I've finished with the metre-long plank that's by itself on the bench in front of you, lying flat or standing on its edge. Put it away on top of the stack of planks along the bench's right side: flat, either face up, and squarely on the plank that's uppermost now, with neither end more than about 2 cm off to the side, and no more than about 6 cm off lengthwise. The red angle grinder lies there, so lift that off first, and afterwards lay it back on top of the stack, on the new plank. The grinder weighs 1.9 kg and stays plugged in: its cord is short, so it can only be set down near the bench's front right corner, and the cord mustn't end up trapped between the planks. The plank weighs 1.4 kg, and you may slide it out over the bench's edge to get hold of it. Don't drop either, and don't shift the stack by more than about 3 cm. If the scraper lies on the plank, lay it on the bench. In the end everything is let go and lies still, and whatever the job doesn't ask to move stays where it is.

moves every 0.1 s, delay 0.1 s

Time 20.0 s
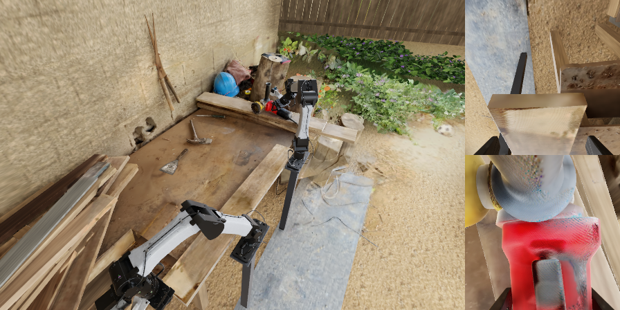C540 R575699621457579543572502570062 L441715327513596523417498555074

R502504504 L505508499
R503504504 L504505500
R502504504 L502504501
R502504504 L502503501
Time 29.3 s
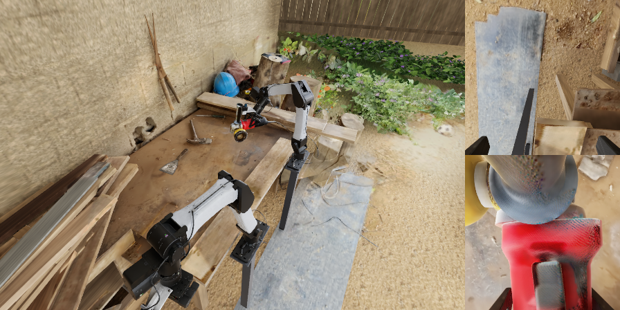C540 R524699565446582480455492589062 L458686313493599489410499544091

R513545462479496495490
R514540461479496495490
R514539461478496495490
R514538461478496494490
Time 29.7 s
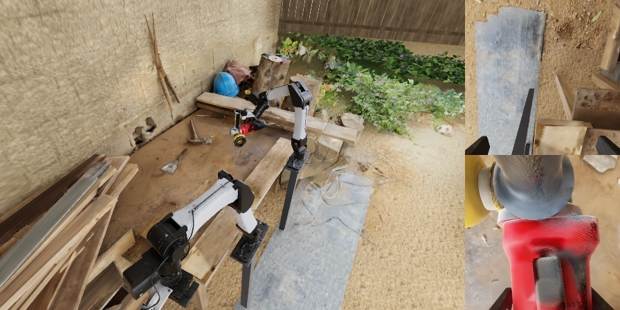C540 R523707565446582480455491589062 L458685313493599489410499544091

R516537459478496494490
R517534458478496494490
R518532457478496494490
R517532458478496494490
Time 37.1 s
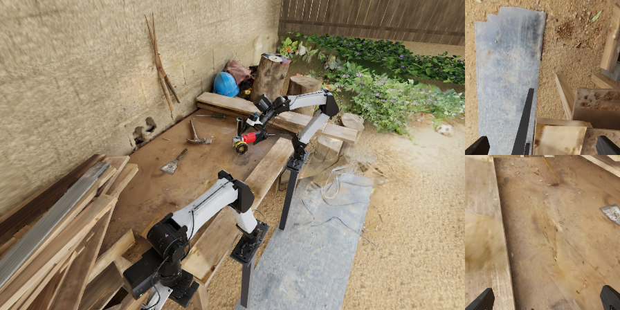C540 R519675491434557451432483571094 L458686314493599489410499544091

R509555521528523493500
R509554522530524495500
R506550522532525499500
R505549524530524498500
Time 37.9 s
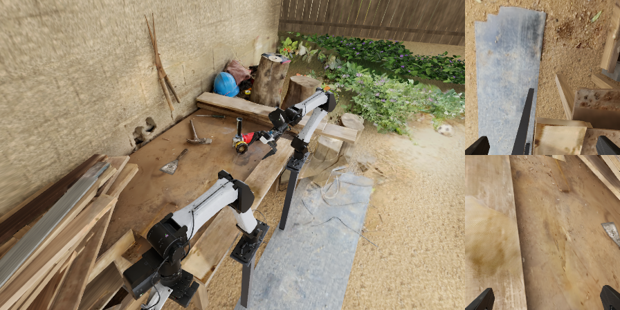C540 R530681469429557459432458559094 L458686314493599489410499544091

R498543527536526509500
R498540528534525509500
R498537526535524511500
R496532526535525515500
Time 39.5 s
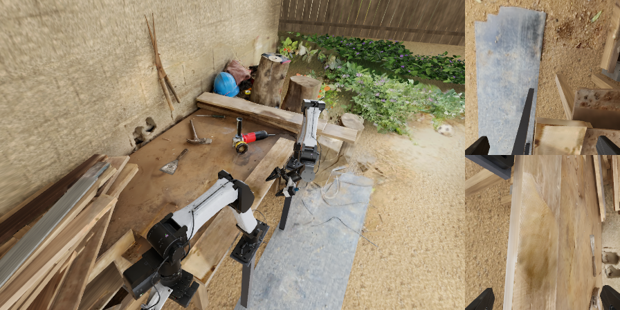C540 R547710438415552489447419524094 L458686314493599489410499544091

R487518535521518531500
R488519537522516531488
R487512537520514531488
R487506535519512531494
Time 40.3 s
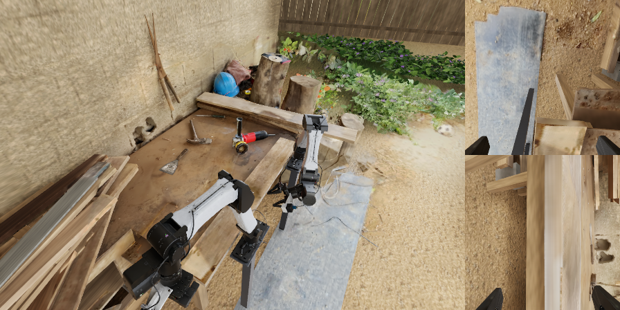C540 R547729437409542502459411523077 L458686314493599489410499544091

R488492536520508527500
R488491536520508527500
R488489537520508526500
R489488537520508526500
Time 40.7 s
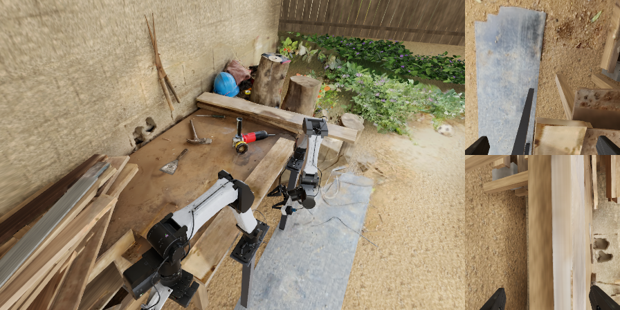C540 R547732436408540502462410523074 L458686314493599489410499544091

R489489537520508526500
R490489537521508526500
R490487538521507525500
R490484538521507525500
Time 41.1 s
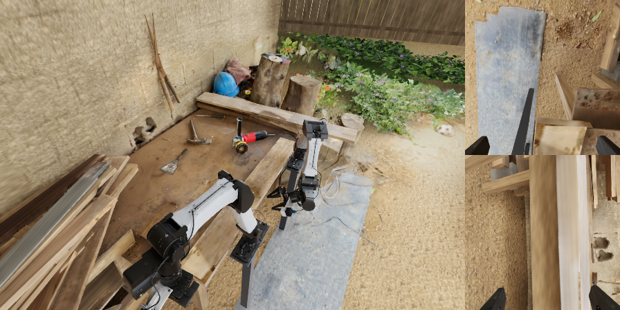C540 R547734436408539503463410524074 L458686314493599489410499544091

R489482539522507525500
R490483541523507525500
R490483541523507525500
R490482539522507524500
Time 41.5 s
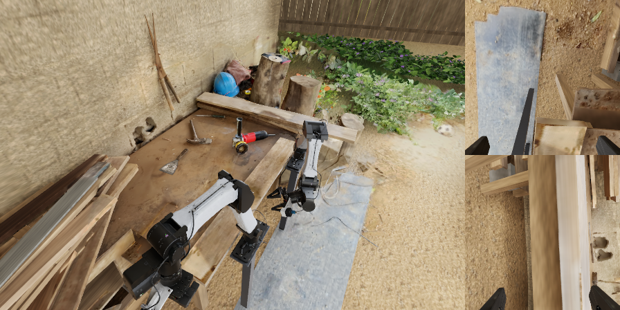C540 R547735436407537503465409523074 L458686314493599489410499544091

R491479534519506522500
R492473524514505521500
R492471517510504520500
R493472512507503518500
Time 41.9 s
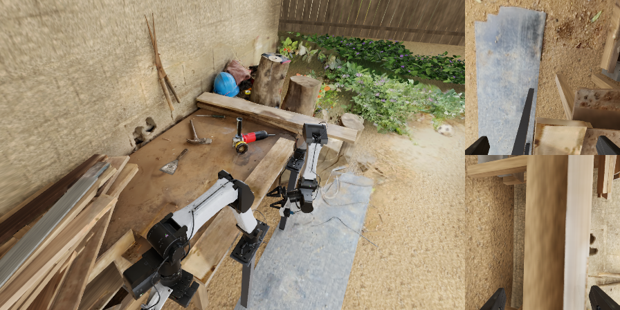C540 R546736443406532509470405512074 L458686314493599489410499544091

R494475509505503516500
R495478506504502514500
R496480502502502512500
R497484500501501510500
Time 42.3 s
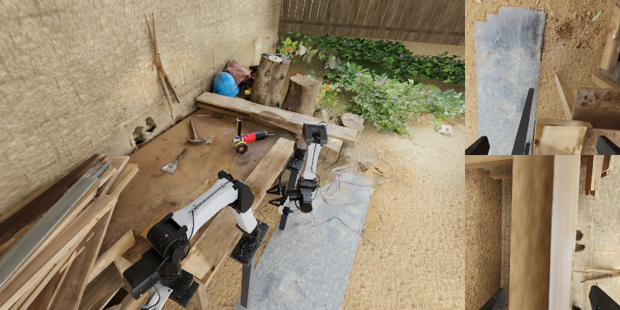C540 R545734445404524512476403508074 L458686314493599489410499544091

R497487499500501508500
R498490498499500506500
R499494497499500504500
R499497497
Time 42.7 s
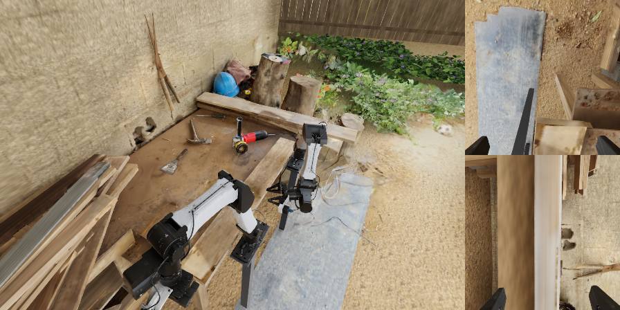C540 R545730446402517513483402507074 L458686314493599489410499544091

hold
hold
hold
hold
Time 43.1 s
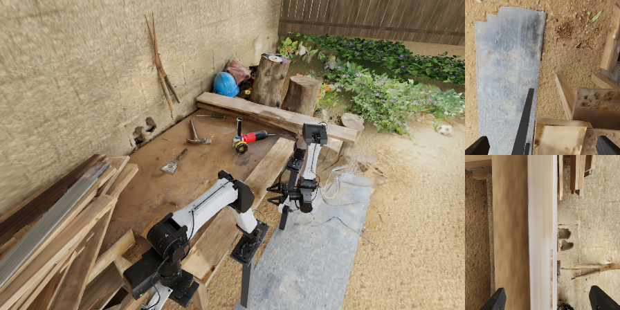C540 R544730445402516513485401508074 L458686314493599489410499544091

hold
hold
hold
R495501502500500499494
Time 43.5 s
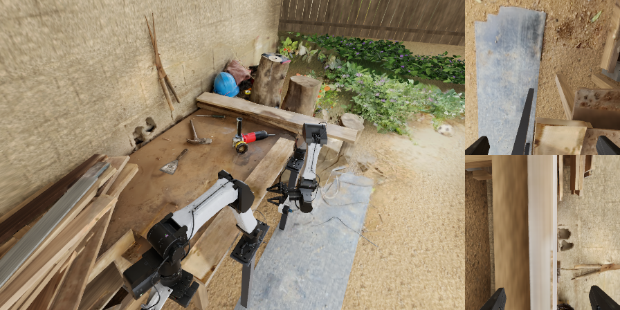C540 R544730445402516513485401508074 L458686314493599489410499544091

R490502503500500499494
R484502505500500499490
R482500503500499499493
R483498497
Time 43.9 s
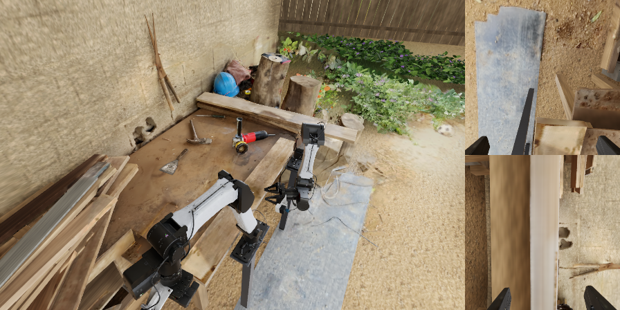C540 R541731448402515515486401505064 L458686314493599489410499544091

R488497492497498499500
R491497491497497500493
R492500493498497501493
R492502496500497501500
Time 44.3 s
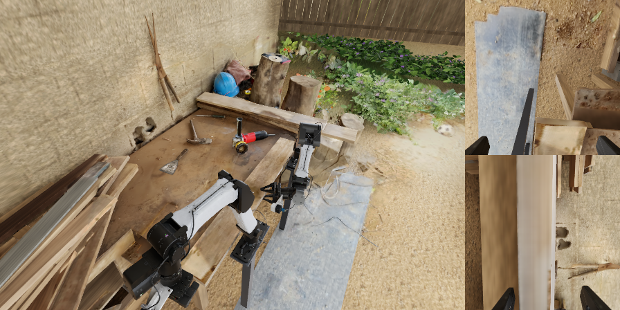C540 R537730448402514516487401505057 L458686314493599489410499544091

R492502497500497501500
R492500496499497502500
R492498495498497503500
R494498495498497502487
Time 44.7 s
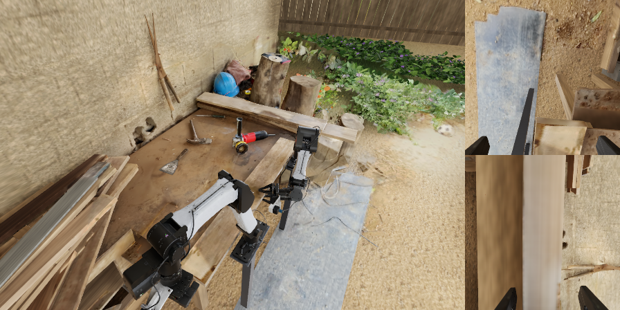C540 R534731448402511516489401501055 L458686314493599489410499544091

R497496495497497501487
R499495495496497501493
R500497496496497500500
R501498497497497500500
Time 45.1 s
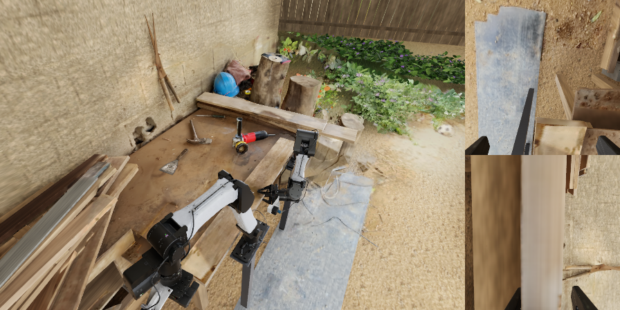C540 R533731448402509516491400501043 L458686314493599489410499544091

R501500498498497499500
R501500497498497499488
R500500497498498499488
R500499497498499500493
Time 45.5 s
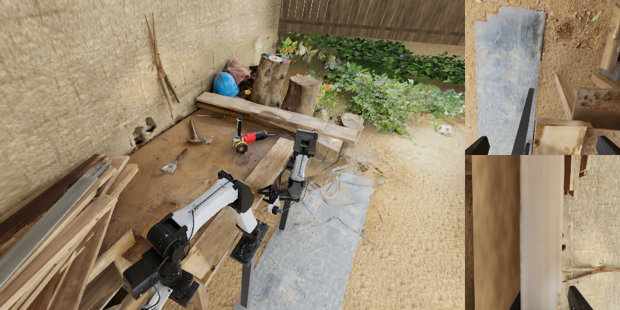C540 R533731448401510514490400501034 L458686314493599489410499544091

R500496498
R500496498
R499496499
R499496499498501501469
R499496499498501501469
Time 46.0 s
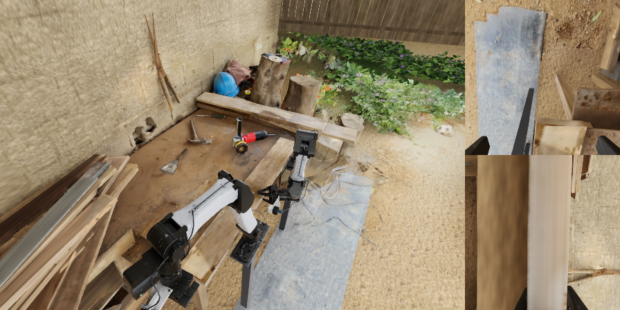C540 R533731448401510513490401502028 L458686314493599489410499544091

R500498499499500500476
R500498499499500500476
R500498499499500500476
R500498499
R499498499
R499498499
R500498499
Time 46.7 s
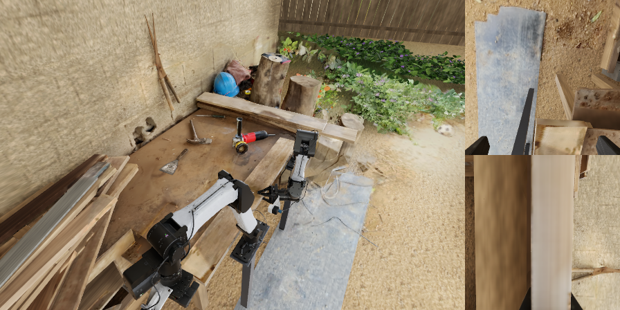C540 R533731448401510513490400502024 L458686314493599489410499544091

R500498499
hold
hold
hold
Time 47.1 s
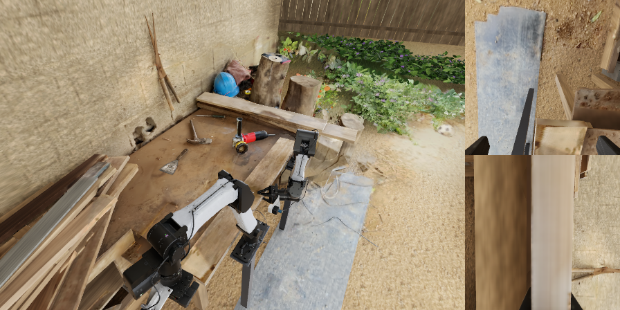C540 R533731448401510513490401502024 L458686314493599489410499544091

R498495500
R496491501
R492481503
R488472506
R486462507
R487453507
R488447507503502503490
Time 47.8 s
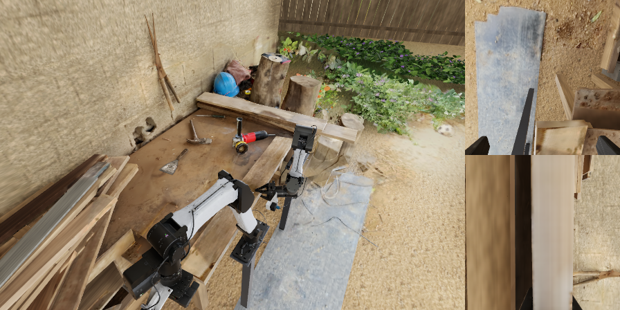C540 R529728449402514510486401505024 L458686314493599489410499544091

R488441509503504505490
R486437511501505507490
R484434513499506508490
R482430516497508509490
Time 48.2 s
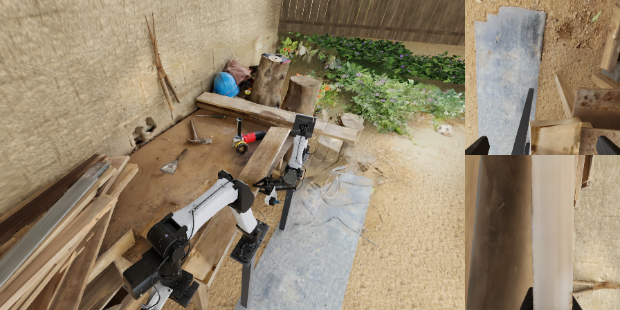C540 R526719450402518506482402498024 L458686314493599489410499544091

R481425516495509510490
R481419516493510511490
R486430511491509512490
R485426509490509513490
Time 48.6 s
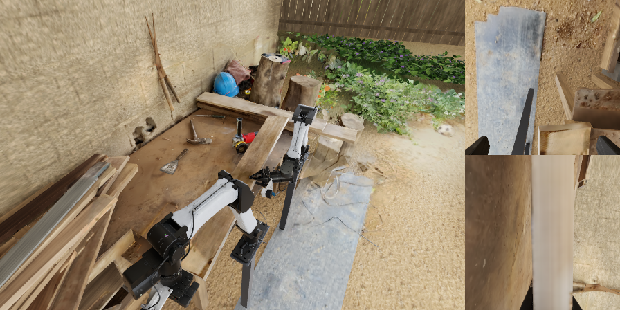C540 R522709455402520508479402492024 L458686314493599489410499544091

R483420507489510514490
R485424504489509514490
R487429499487508515490
R485420501485509517490
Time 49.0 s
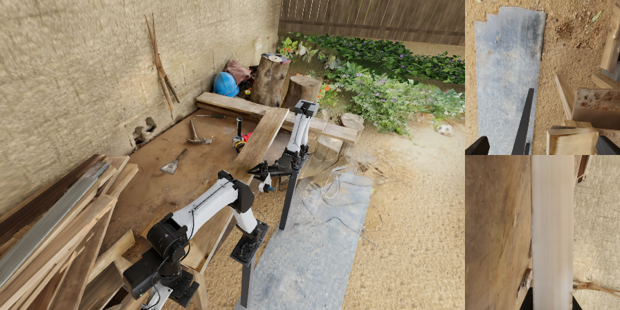C540 R520703458403521511477403488024 L458686314493599489410499544091

R486424500484509517490
R487425499483509517490
R489429499482509518490
R486419502482510518490
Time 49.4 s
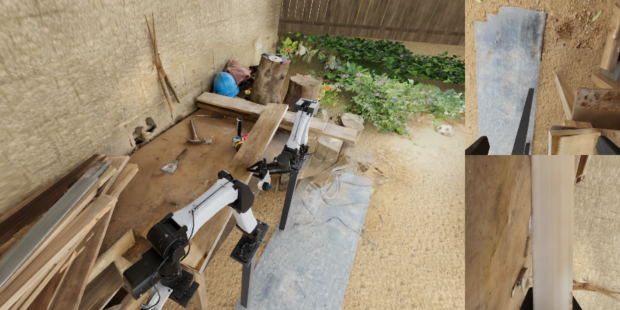C540 R519700458403522511477404485024 L458686314493599489410499544091

R486420502482510518490
R487421502482510518490
R489425501481510519490
R486415503481510520490
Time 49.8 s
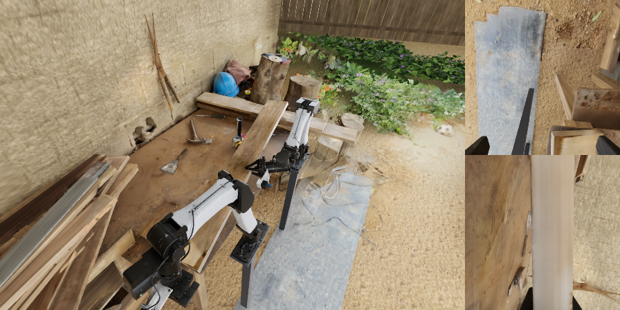C540 R517697459403522512476404484024 L458686314493599489410499544091

R486416503481510520490
R487417503481510520490
R490421502480510520490
R491425501479509520490
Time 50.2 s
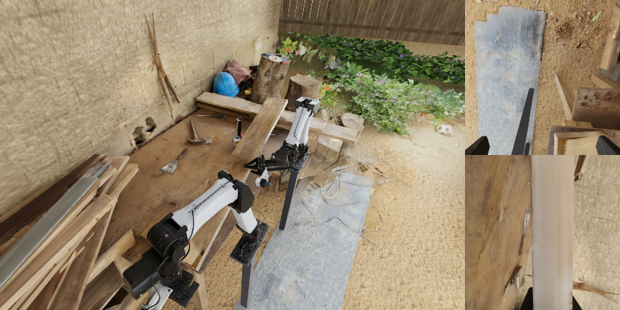C540 R516695459403522512476404483024 L458686314493599489410499544091

R491427501480509519490
R492427501479509520490
R490423502479510520490
R489426504480510519490
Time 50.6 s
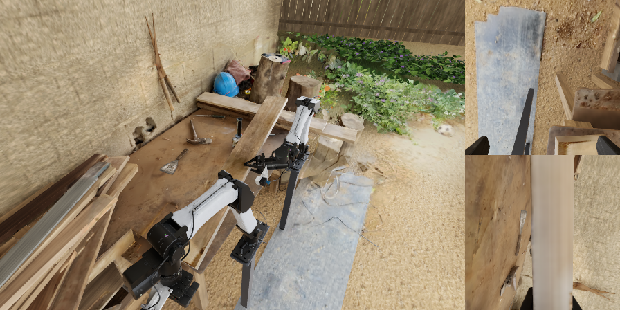C540 R515690458403520512478404483024 L458686314493599489410499544091

R491441507481510516490
R494457509484509513490
R496471508487508511490
R497479504489506509490
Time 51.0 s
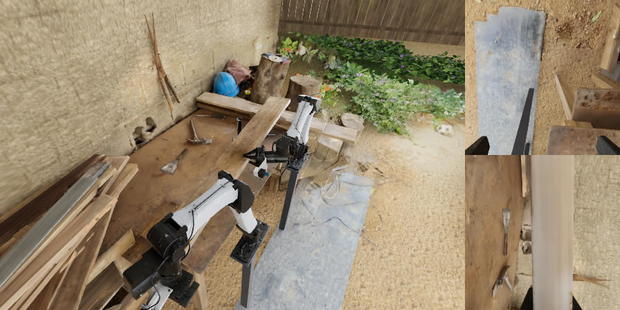C540 R513678459402513515485401491024 L458686314493599489410499544091

R497480501489504509490
R497481498489503508490
R497481497489502508490
R497482497488502508490
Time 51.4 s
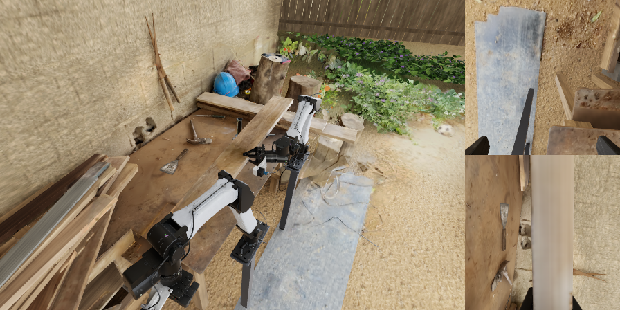C540 R513678460402512518486401491024 L458686314493599489410499544091

R496482497489502508490
R497484496489501507490
R497487496491500506490
R498493496493499504490
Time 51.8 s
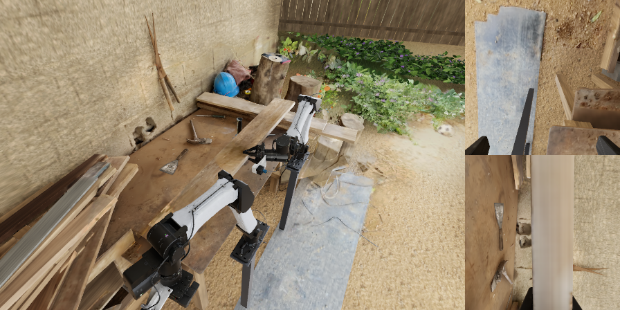C540 R513674461402509520490401496024 L458686314493599489410499544091

R498498496495498502490
R499502495498497501490
R499504494499497500490
R499504495500497499490
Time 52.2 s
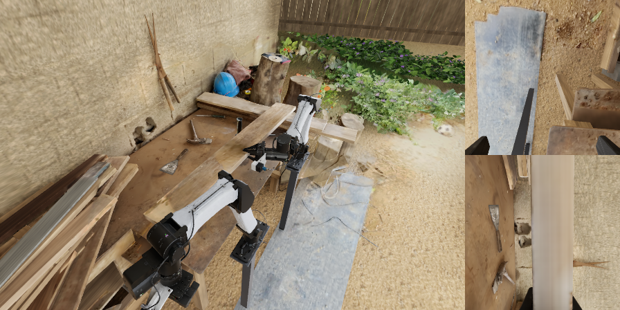C540 R513672461402507521494400501024 L458686314493599489410499544091

R499502496
R500501497
R500500497
R500500498
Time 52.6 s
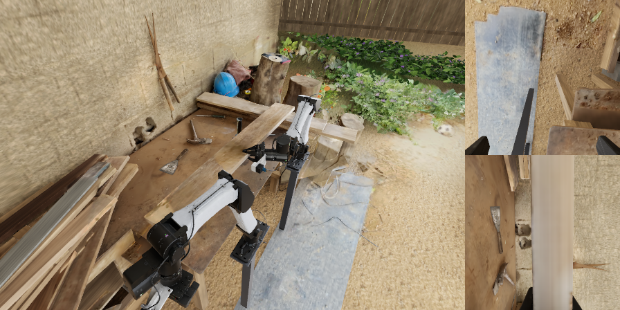C540 R512673460402507519493400501024 L458686314493599489410499544091

hold
hold
hold
R501499502
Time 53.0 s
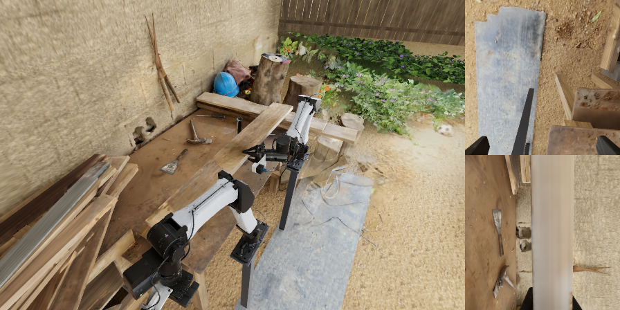C540 R512673459402508518492400501024 L458686314493599489410499544091

R501498502
R501498502
R500497502
R499496505
R498495509499502501490
R496491518499504502490
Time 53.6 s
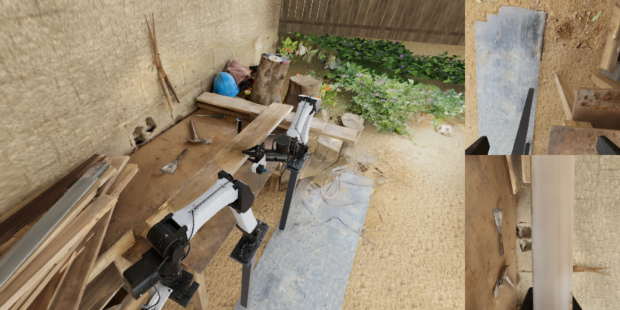C540 R512674459402508518492400500024 L458686314493599489410499544091

R494487526499506502490
R493482536499507502490
R493478543500508503490
R495482537501506502490
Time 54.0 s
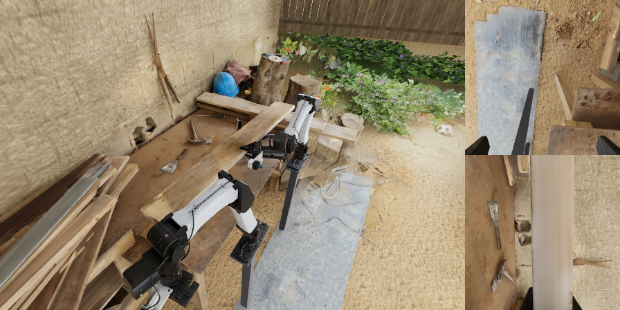C540 R509671466403507524493400502024 L458686314493599489410499544091

R496486536502506502490
R495491536503505500490
R496496530504504499490
R495496531505503498490
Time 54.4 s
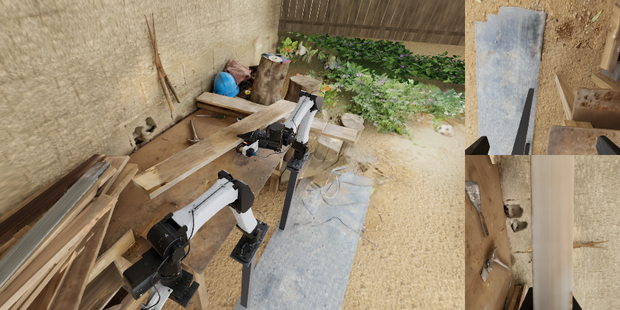C540 R506663479406504534498400506024 L458686314493599489410499544091

R495496534505504498490
R496497531505502498490
R497496534505503498490
R498496535505503498490
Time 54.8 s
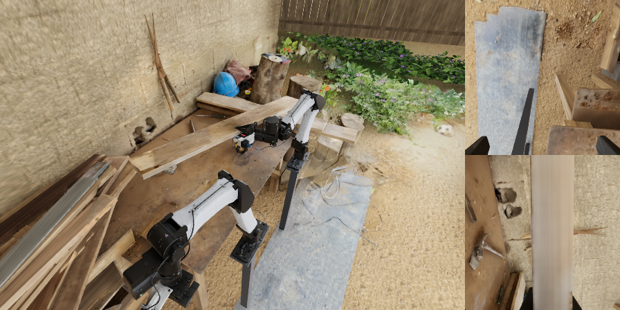C540 R504659492410503543499400505024 L458686314493599489410499544091

R497496533504503498490
R498497534504503498490
R499498535504503498490
R500497536505503498490
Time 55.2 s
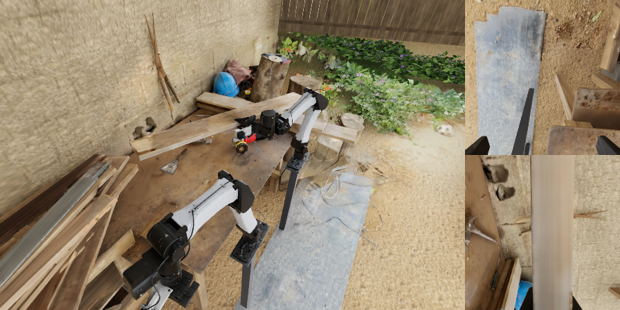C540 R504656506415502553500400504024 L458686314493599489410499544091

R500500523504500498490
R501500523504501498490
R501500525503501498490
R501499531503502499490
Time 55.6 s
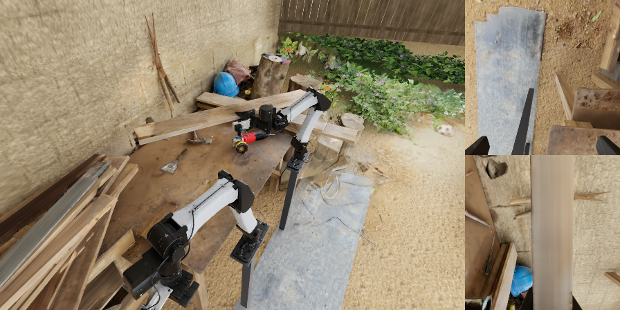C540 R505654518422501562500400503024 L458686314493599489410499544091

R503499535503503499490
R506499538503505499490
R507499537503505499490
R509499536503506499490
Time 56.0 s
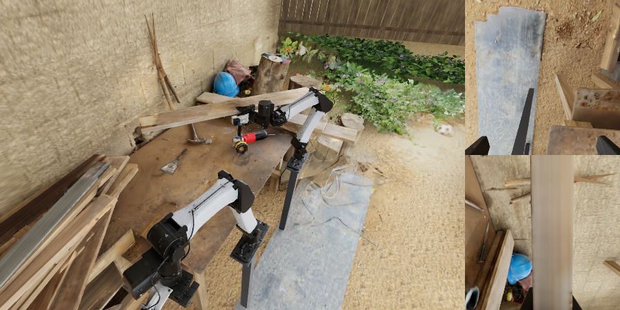C540 R506653532429501570500400502024 L458686314493599489410499544091

R509499534502505499490
R508500531502504500490
R509500531502504500490
R510500532501504500490
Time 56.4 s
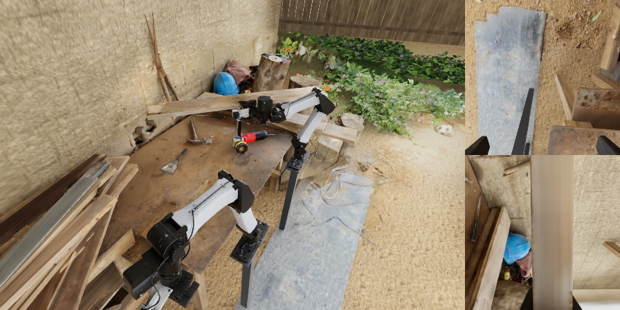C540 R511652547440501580499400501024 L458686314493599489410499544091

R509500529501503500490
R510501529501504500490
R511501530501504501490
R509500526501503502490
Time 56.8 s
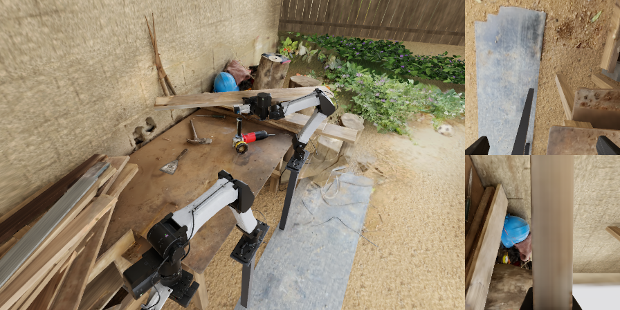C540 R516652559450502587498400501024 L458686314493599489410499544091

R511500528502504502490
R513500529502506502490
R510500525502504502490
R511501527502505503490
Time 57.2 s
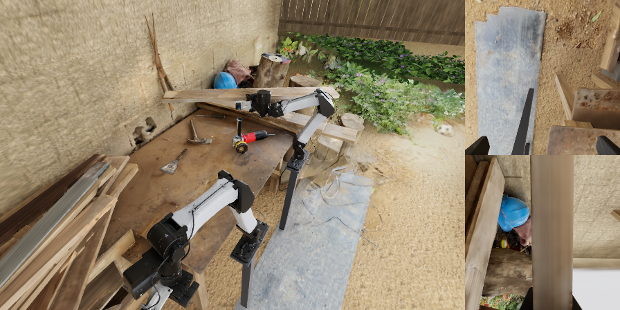C540 R523653570461503592497400501024 L458686314493599489410499544091

R511502530502506503490
R507503526502504503490
R505506529502505503490
R503508532502506503490
